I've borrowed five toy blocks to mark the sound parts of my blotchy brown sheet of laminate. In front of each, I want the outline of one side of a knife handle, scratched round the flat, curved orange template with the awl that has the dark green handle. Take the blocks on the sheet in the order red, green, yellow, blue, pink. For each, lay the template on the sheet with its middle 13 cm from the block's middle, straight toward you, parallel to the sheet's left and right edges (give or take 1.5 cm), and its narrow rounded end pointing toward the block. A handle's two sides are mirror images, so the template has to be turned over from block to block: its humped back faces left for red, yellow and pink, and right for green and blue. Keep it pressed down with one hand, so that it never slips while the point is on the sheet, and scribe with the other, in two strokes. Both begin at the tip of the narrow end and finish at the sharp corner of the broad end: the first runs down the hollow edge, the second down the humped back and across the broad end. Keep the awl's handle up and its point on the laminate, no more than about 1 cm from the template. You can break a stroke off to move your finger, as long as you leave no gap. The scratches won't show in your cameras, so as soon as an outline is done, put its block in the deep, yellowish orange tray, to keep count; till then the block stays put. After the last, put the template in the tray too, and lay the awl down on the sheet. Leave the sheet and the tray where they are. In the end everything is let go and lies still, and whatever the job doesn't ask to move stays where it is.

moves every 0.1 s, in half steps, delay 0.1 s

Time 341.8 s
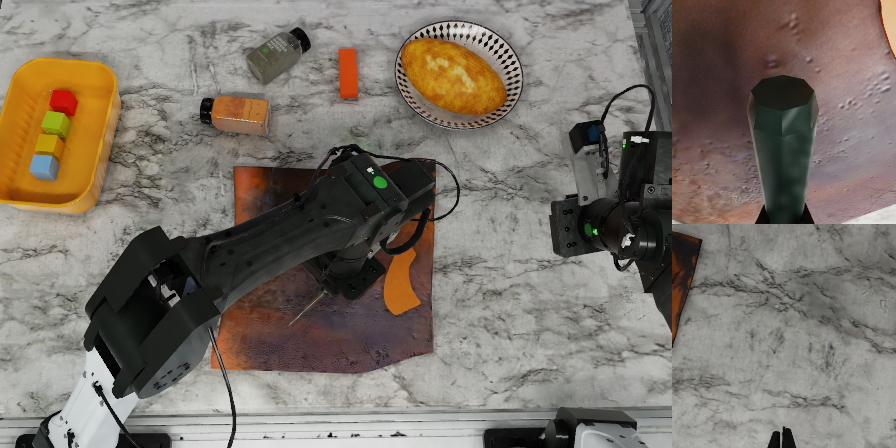C569 R574679321492588547598500518000 L499706303485598488569501428012

R490446522521498505500 L471548480484494516490
R490446522521498505500 L467536478482494515490
R492454518520498504500 L469526479484494516490
R493470515513500504500 L470524482485494514490
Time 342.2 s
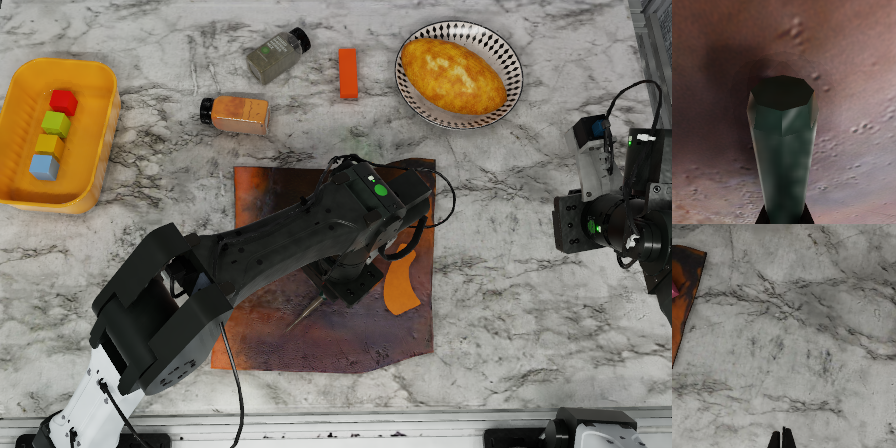C569 R574676322491586551598500518000 L498710302484598487569501428012

R497486509508500503500 L472522482485494514490
R497496508 L472522482485494514490
R499498504 L472520482485494514490
L472520482485494514490
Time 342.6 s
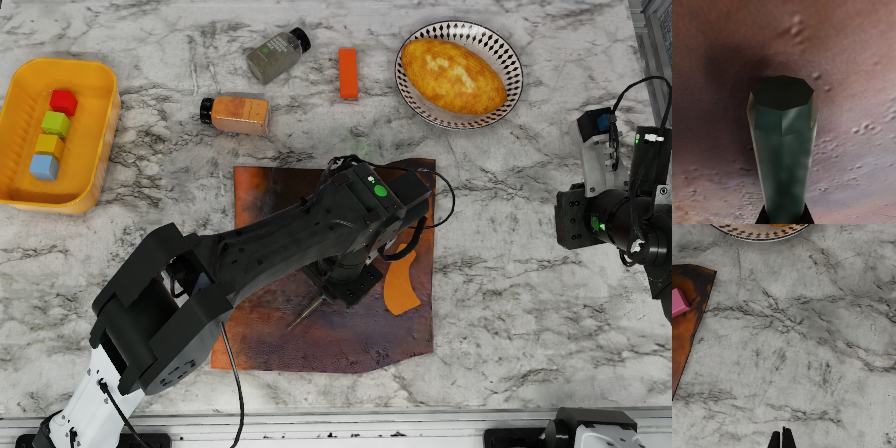C569 R573673323490583554598500519000 L498710302484598486569501428012

L474518483485494514490
L478510484488496511490
L487500489494498506490
L491496490496498505490
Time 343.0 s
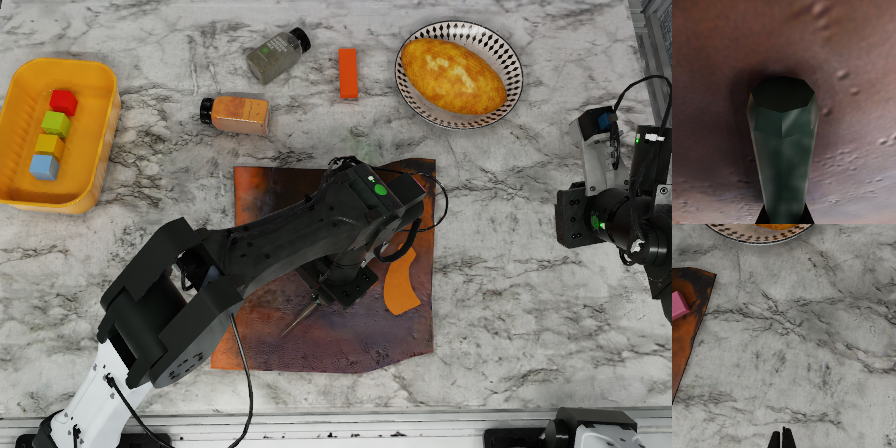C569 R573673324490583555598500518000 L496713301481596482571501429012

L491498490496498505490
L491498490496498505490
L492498493
hold
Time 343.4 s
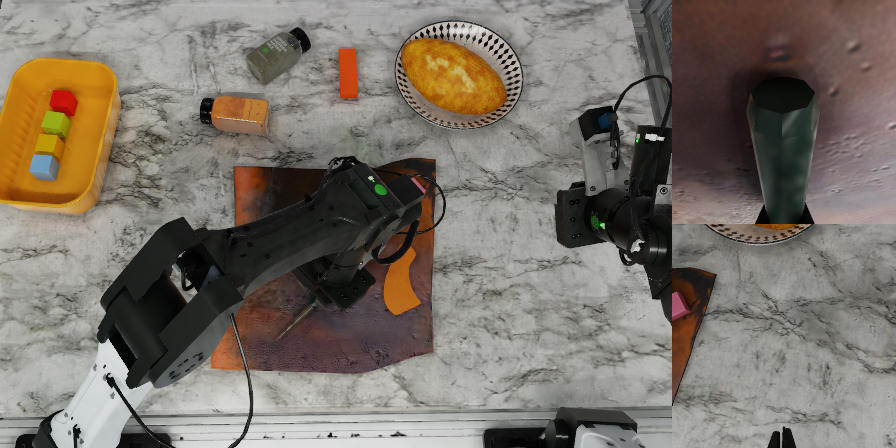C569 R573673324490583555598500518000 L494713300478595479571501430012

L505502504
L506504506
L506504506
L506502506
L506504506
L506502506
L506502506
L506502506
L506502506503500497532
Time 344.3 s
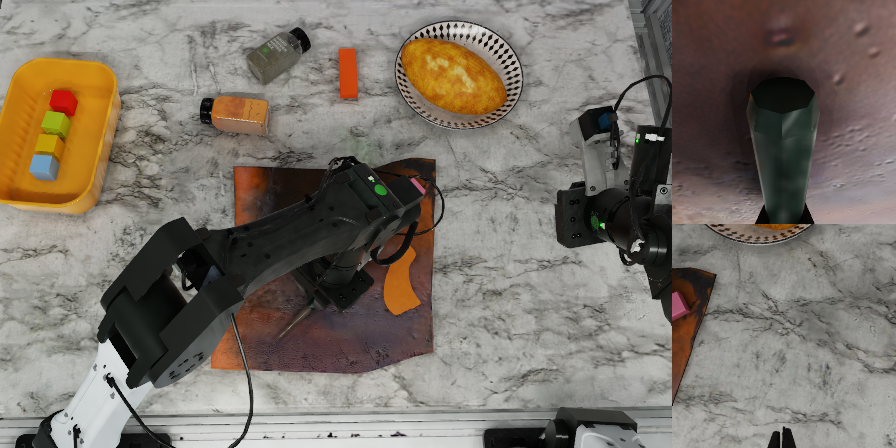C569 R573673324490583555598500518000 L494713299477595478571501430012

L506502506503500497532
L501498503501500498526
L495492496
L493464496
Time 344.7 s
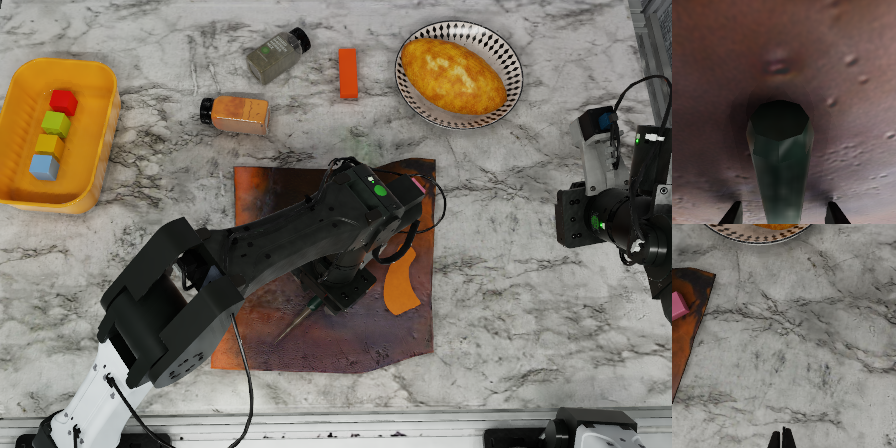C569 R573673324490583555598500518000 L495713300480596480571501430041

L495436496500502500500
L504416508504504495500
L515402520508506488500
L545412553519508475500
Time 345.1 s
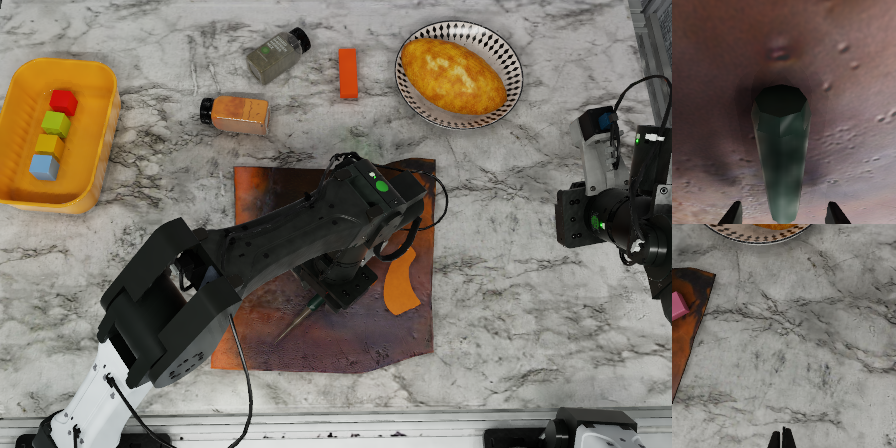C569 R573673324490583555598500518000 L496710301480596480571501430041

L569428582529512463500
L598440617542514451500
L617452641551516443500
L622460651555514443500
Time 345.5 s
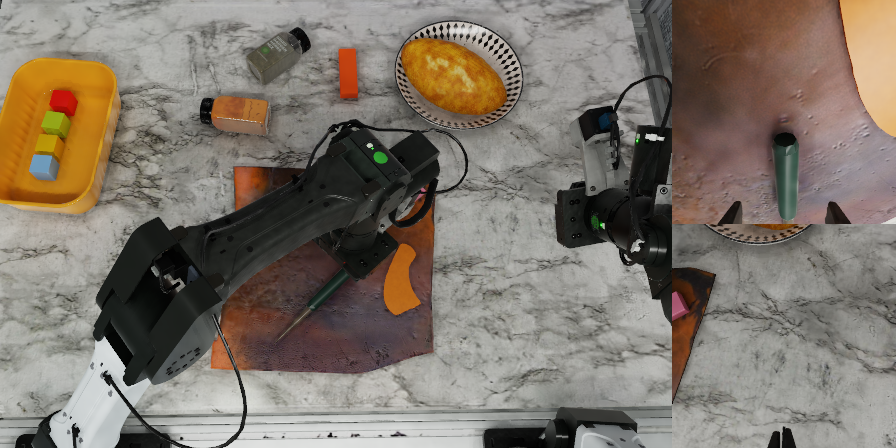C569 R573673324490583555598500518000 L507701313498600494569497428041

L621468650556514447500
L597486625546512458500
L580496607538510468500
L552498572525506481500
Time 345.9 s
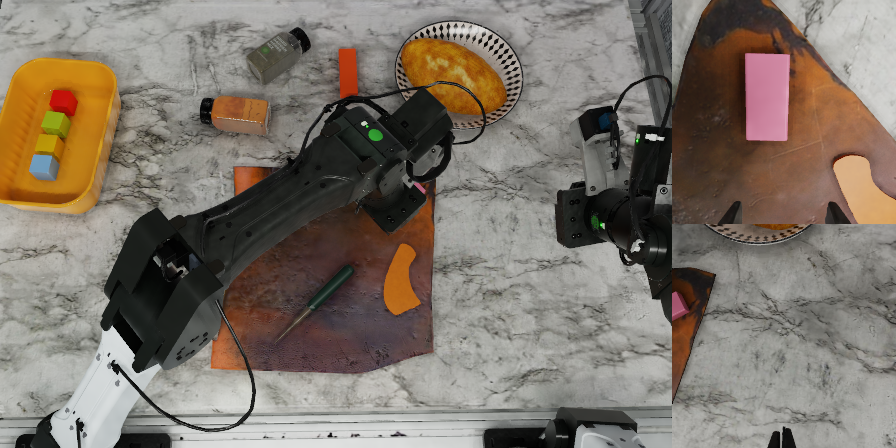C569 R573673324490583555598500518000 L520699331520597514566497425041

L531496546516504489500
L518488527511504493500
L515482520510504495500
L513482517509504497500
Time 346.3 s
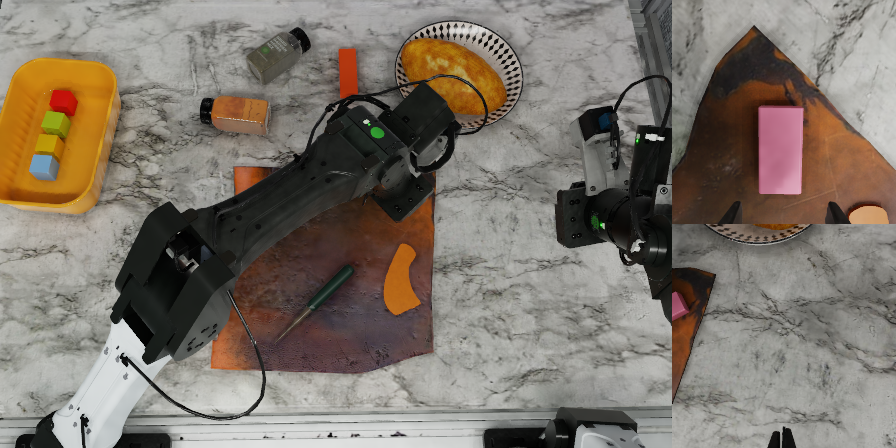C569 R573673324490583555598500518000 L524702337526595520565498424041

L513482517508504496500
L511482516508502496500
L510486514508502496500
L507490511507502498500
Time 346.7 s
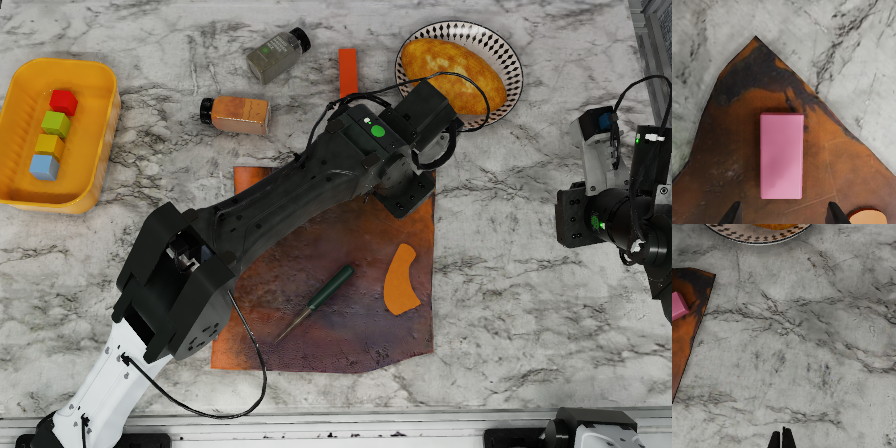C569 R573673324490583555598500518000 L525701338527594521565499424041

L506492508
L504492506
L505494504
L504496501
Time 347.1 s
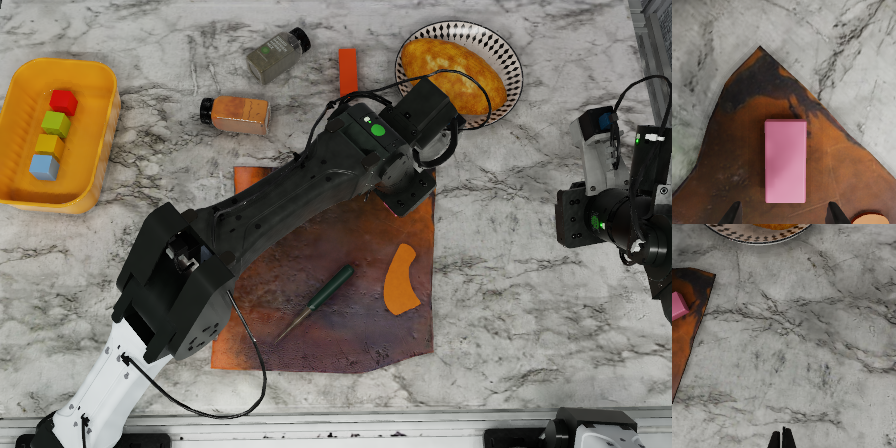C569 R573673324490583555598500518000 L526700339527594523564500423041

hold
hold
hold
hold
L507506504501500498521
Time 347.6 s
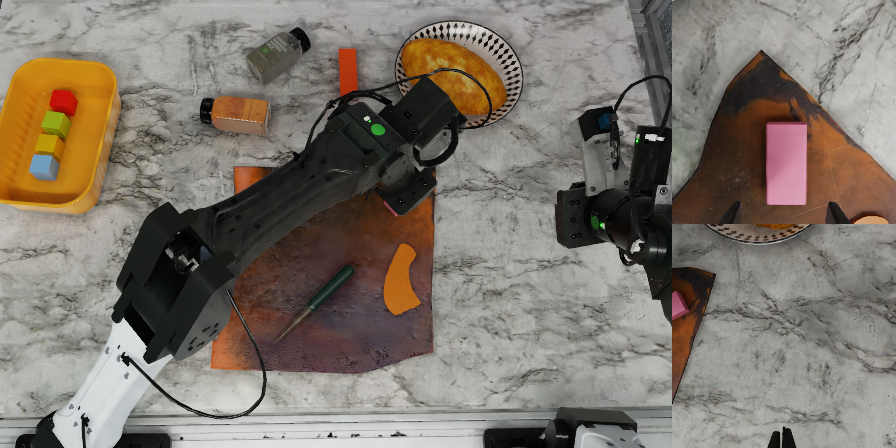C569 R573673323490583555598500518000 L526700340527593523564500423041

L512510508504500495521
L517526512504500495512
L517540512
L511562506
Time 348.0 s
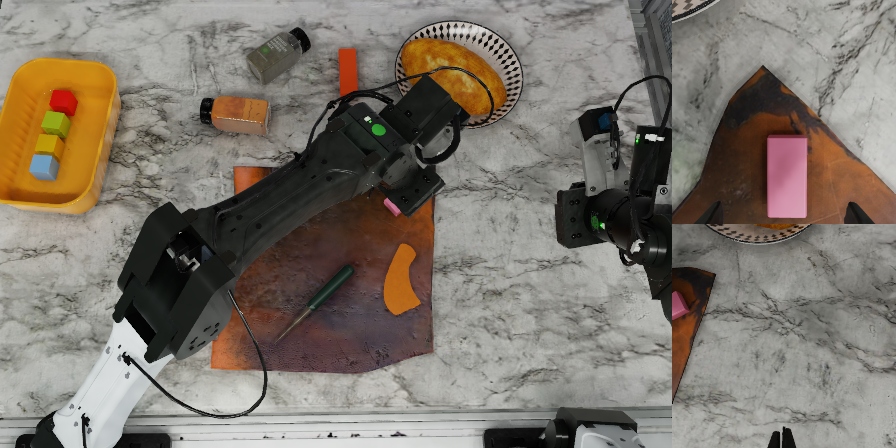C569 R573673323490583555598500518000 L528700341530592525564501423060

L506576502
L499570496495500503500
L494560492494500504500
L493544489494500504500
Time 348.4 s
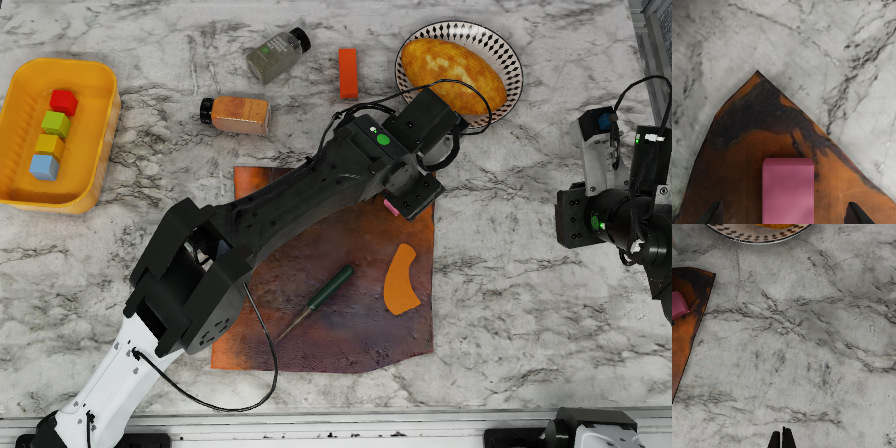C569 R573673323490583555598500518000 L529709343530592525564501423060

L491536489494500504500
L492528487494500504500
L492526487494500504500
L492526487494500504500
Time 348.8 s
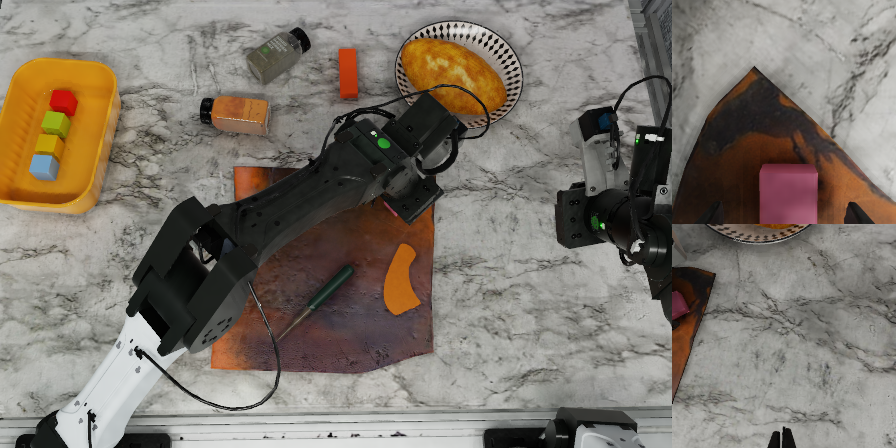C569 R573673323490583555598500518000 L529711343530592525564500423060

L492526487494500504500
L491526489494500504500
L491522489494500504500
L496514492
L497504495
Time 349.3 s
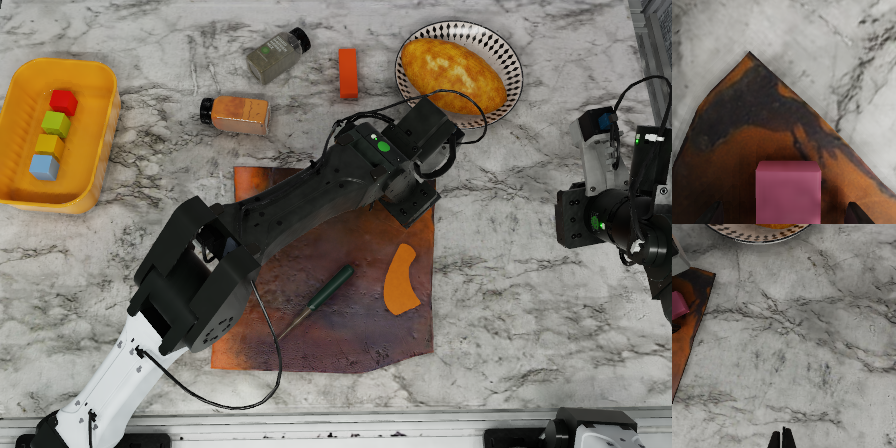C569 R573673323490583555598500518000 L528714342528593524564500423060

hold
hold
hold
L499500497499500502460
L499500497500500500460
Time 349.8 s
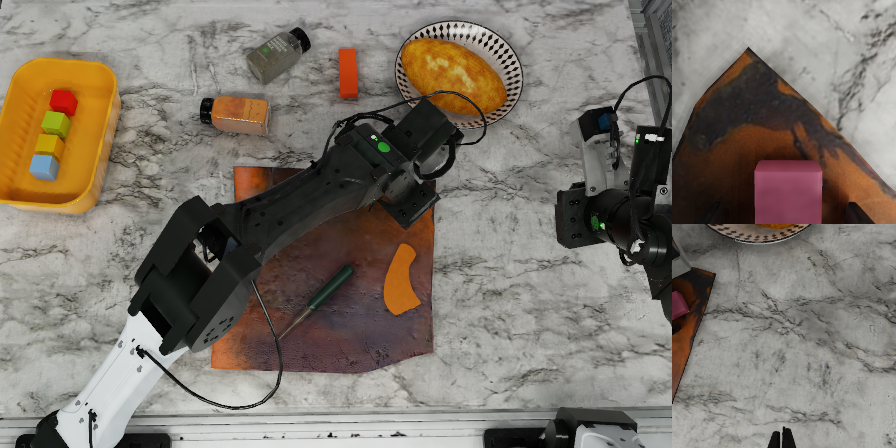C569 R573673323490583555598500518000 L528714342528593524564501423053

L499500497500500500460
L499500497500500500471
L499500497500500500472
L499500497500500500472
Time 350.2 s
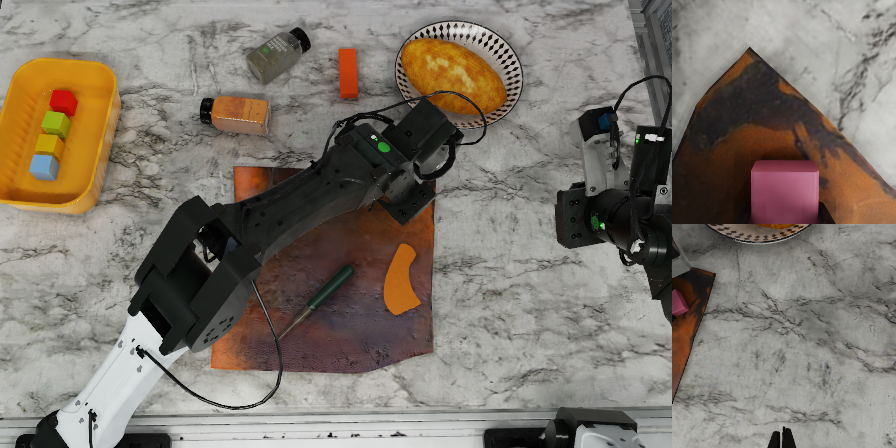C569 R573673323490583555598500518000 L528714342527593524564501423029

hold
hold
L495498496497500501490
L494498494
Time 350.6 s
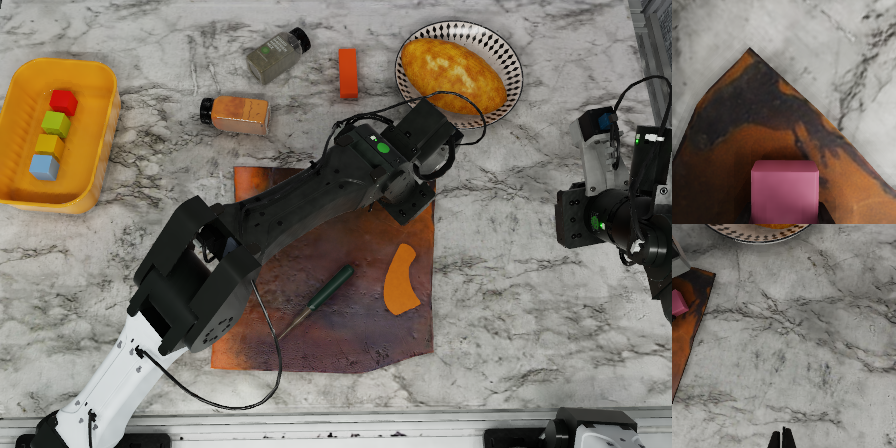C569 R573673323490583555598500518000 L528714342528593524564501423029

L494466494
L496434494500500500490
L484408499
L477384507503496497490
L447372526507490492490
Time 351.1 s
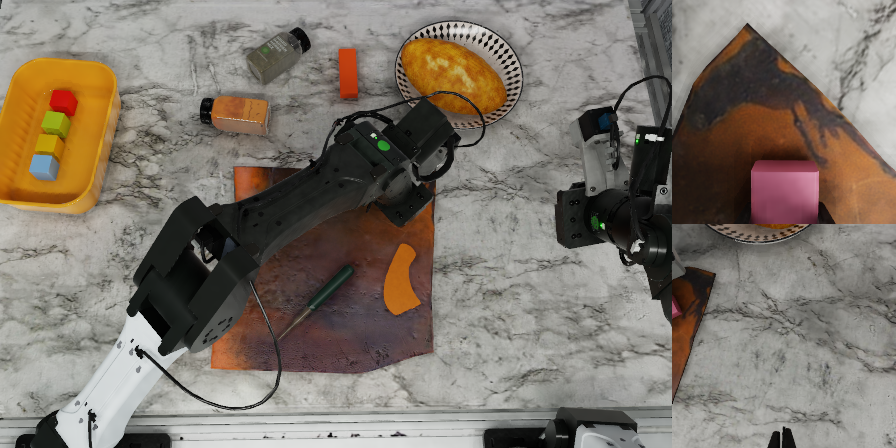C569 R573673323490583555598500518000 L525713340524595520564500423029

L416364548512482489490
L366374565511474491490
L332396568508470494490
L315420562504468499490
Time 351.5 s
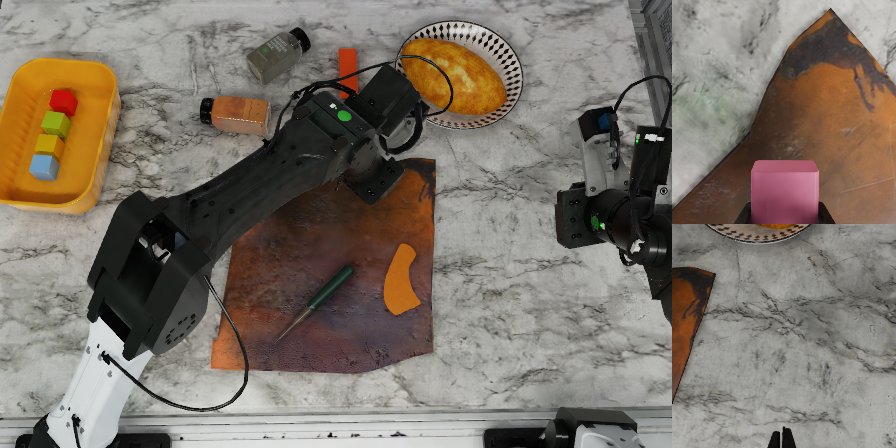C569 R573673323490583555598500518000 L511700345522595524572501430029

L313434555502470501490
L318438551502472501490
L320438547500474500490
L321448550500472500490
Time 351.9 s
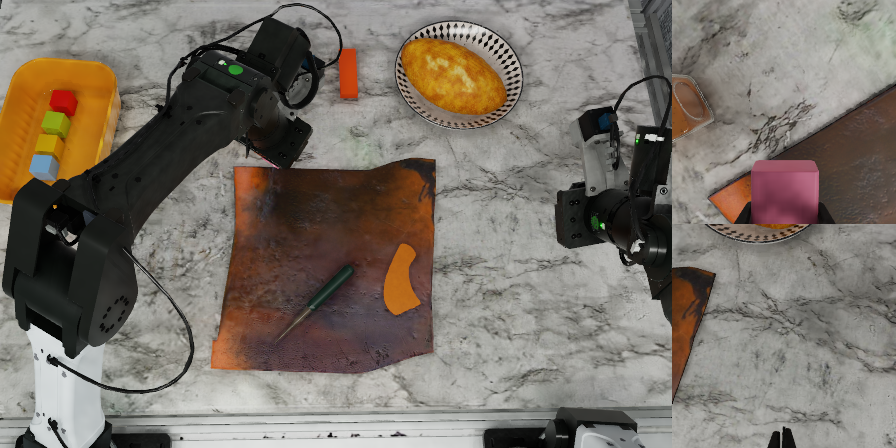C569 R573673323490583555598500518000 L478696354514596525585501447029

L322460552498472499490
L321464550496472499490
L323462550496472499490
L325466557499472497490
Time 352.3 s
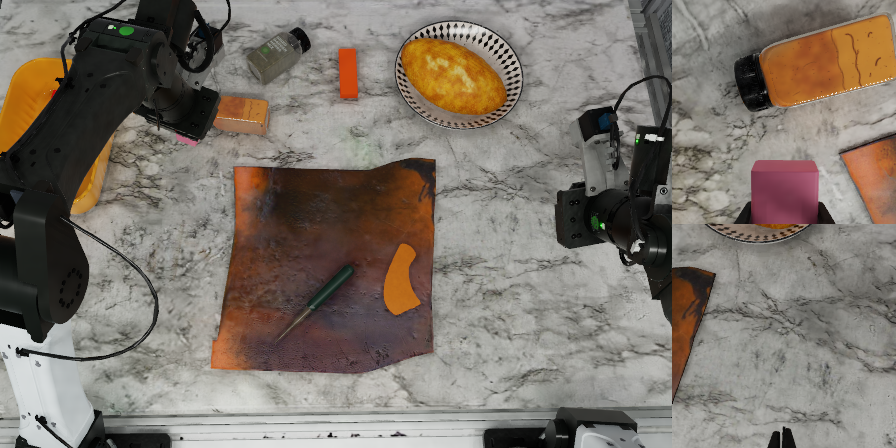C569 R573673323490583555598500518000 L451694360508597523593501463029

L323484555497470497490
L335502559501472498490
L348508569507474498490
L387528567513482498490
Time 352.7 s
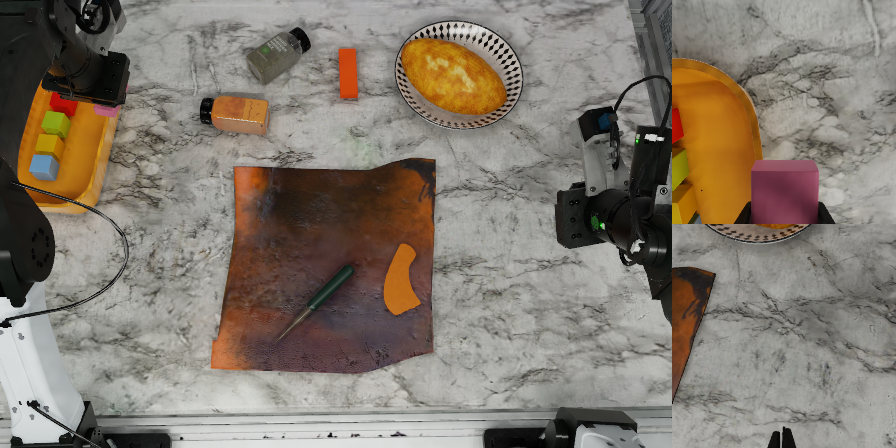C569 R573673323490583555598500518000 L416692372502597524599501485029

L419548566517488499490
L462566544515496501490
L487576533513500500490
L501572515505502497490
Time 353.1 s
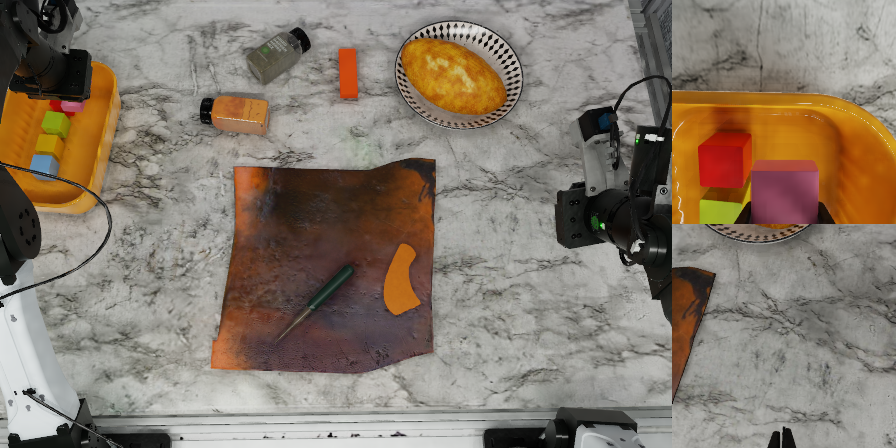C569 R573673323490583555598500518000 L403702377500597526600502494029

L501558509503502497490
L503534509503504497490
L504520506501504498490
L505506510
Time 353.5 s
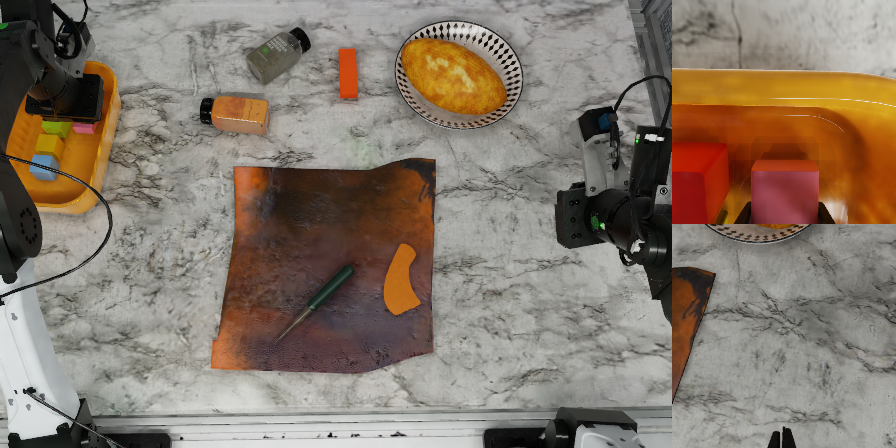C569 R573673323490583555598500518000 L403712375500597523600501494029

L503500511
L503500511
L503500511
L503500511
L501500511
L501498511
L501496511
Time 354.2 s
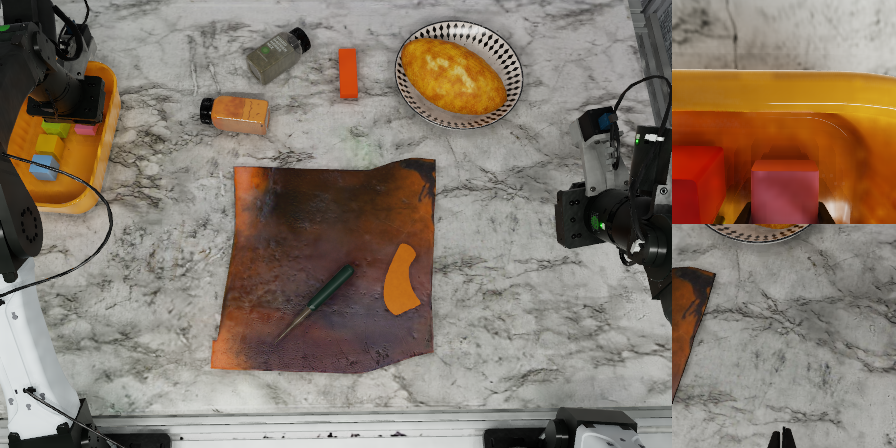C569 R573673323490583555598500518000 L403713375500597523600501493029

L501496509
L501496509
L500494506
L501496504
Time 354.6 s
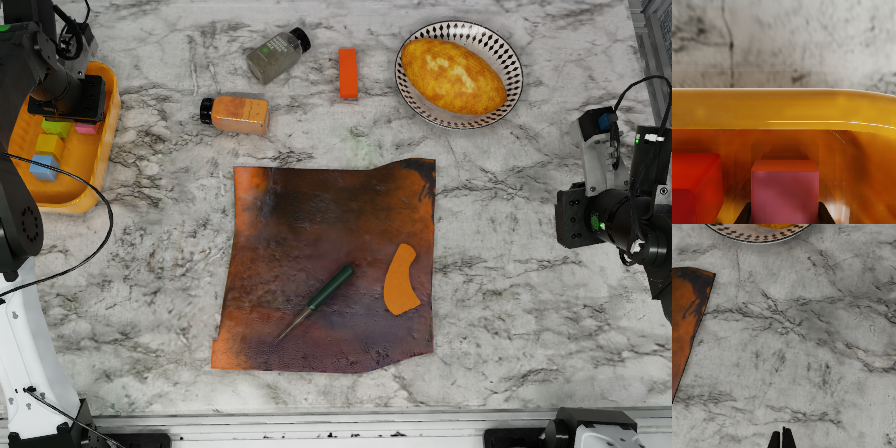C569 R573673323490583555598500518000 L403713376501597523600501492029

L499496502
L499496502
L499496502
L499496502
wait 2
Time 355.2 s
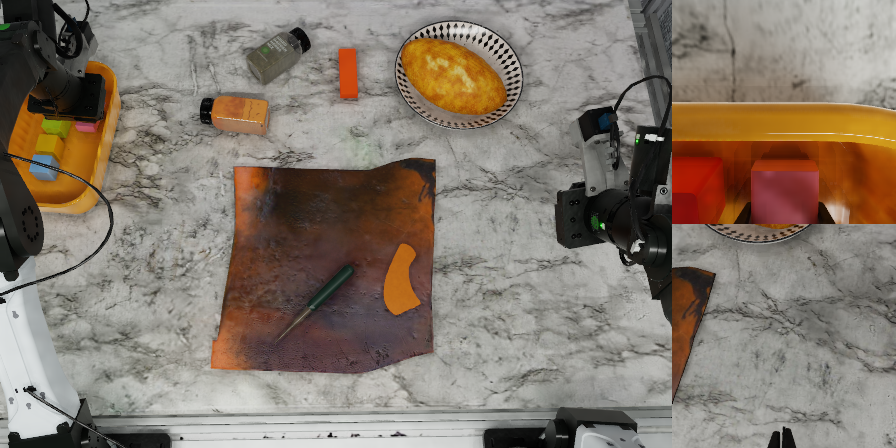C569 R573673323490583555598500518000 L403713376501597524600501492029

hold
L501498498500498500514
L501498498500498500512
L499486497500498500511
L499472497
L500446487498500499500
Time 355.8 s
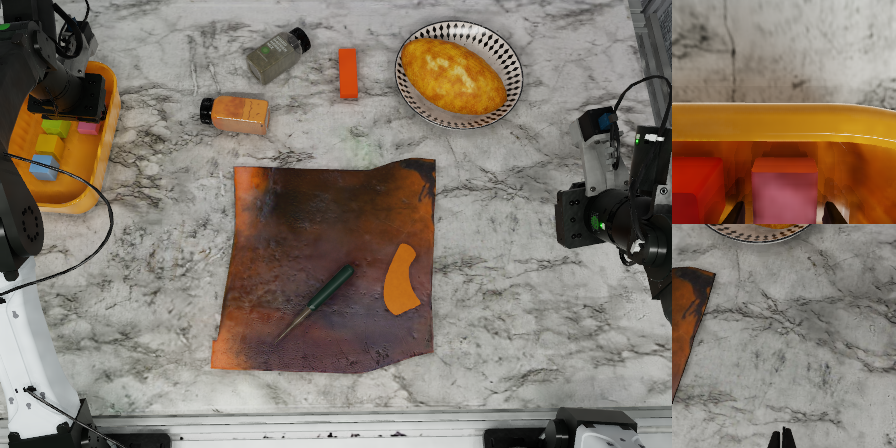C569 R573673323490583555598500518000 L403713376501597524600501492038

L504426476494500498500
L506402475496498499500
L508380477
L522378486508496501500
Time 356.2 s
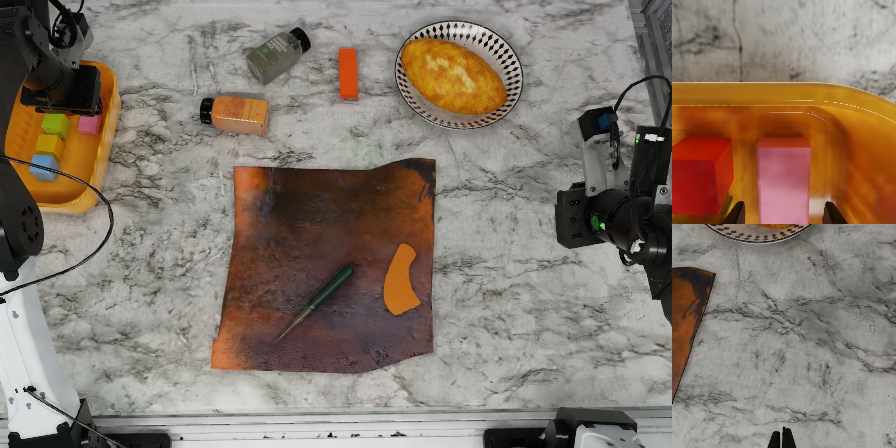C569 R573673323490583555598500518000 L404706375502598522600500492038

L535382489514496503500
L574410474515498501500
L604436465515500501500
L629468442506500500500
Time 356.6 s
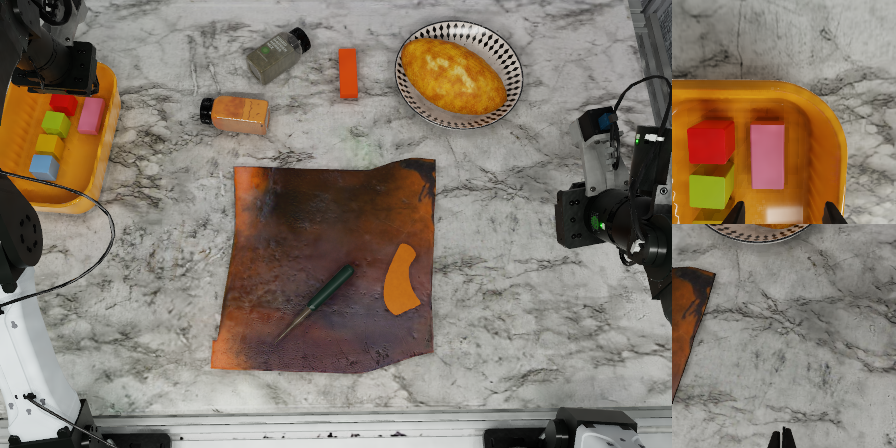C569 R573673323490583555598500518000 L410693374502596527600500492038

L635482436506500500500
L633486431506498502500
L630486427506498502500
L627484429506498500500
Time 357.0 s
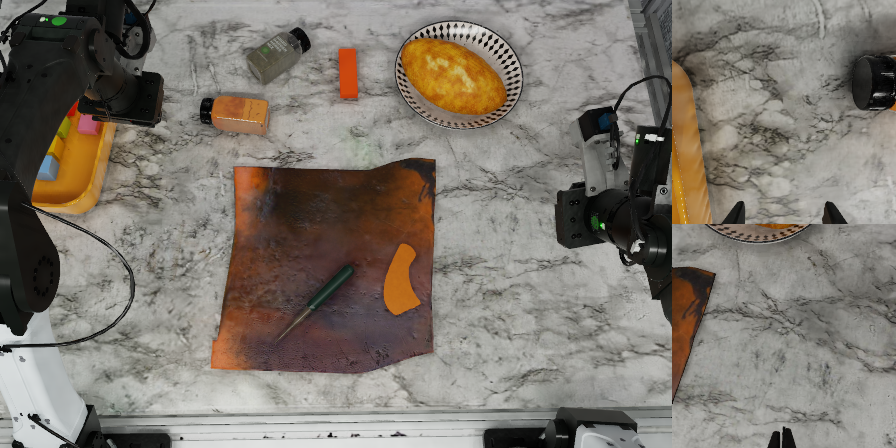C569 R573673323490583555598500518000 L435693362505597524599499486038

L625484428506498500500
L624486426506498500500
L622490425506496502500
L621500422503498503500
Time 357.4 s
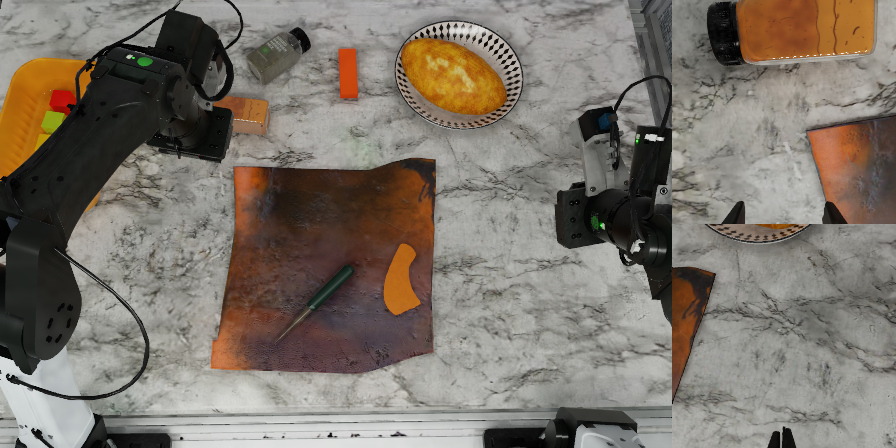C569 R573673323490583555598500518000 L459694350506597523598498480038

L619508422501498504500
L620506426503498503500
L622502431503498503500
L620506431503498505500
